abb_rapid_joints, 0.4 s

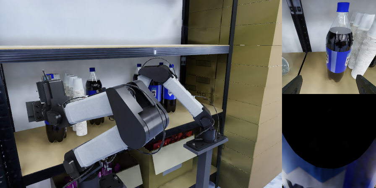R joints 42 136 67 70 30 -2, 481 50 107, 98 21 2, 21 -98 3, 77. L joints 21 36 15 11 24 4, 286 307 205, 99 -6 -16, -6 -100 1, 91. Camera -472 413 437, 79 -55 -26, -57 -82 0
T_ROB_R: MoveAbsJ [42.3,135.6,66.6,70.2,29.7,-2.5], vmax, fine, tool0;
T_ROB_R: g_MoveTo 76.8;
T_ROB_L: MoveAbsJ [21.1,35.7,14.8,10.8,24.0,3.9], vmax, fine, tool0;
T_ROB_L: g_MoveTo 91.3;

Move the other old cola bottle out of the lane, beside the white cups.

T_ROB_R: MoveAbsJ [54.2,119.8,52.4,81.1,43.2,-3.2], vmax, fine, tool0;
T_ROB_R: g_MoveTo 55.6;
T_ROB_L: MoveAbsJ [23.4,18.6,26.0,-25.1,7.3,2.7], vmax, fine, tool0;
T_ROB_L: g_MoveTo 92.2;
